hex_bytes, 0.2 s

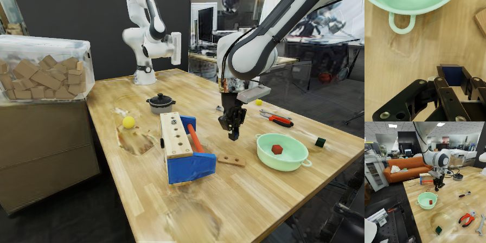R 191 379 570, 12 98 -17, -79 -1 -62, 25. Camera 426, -1 49 87, 100 1 0

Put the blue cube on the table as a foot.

7E68018857F57FD806FED
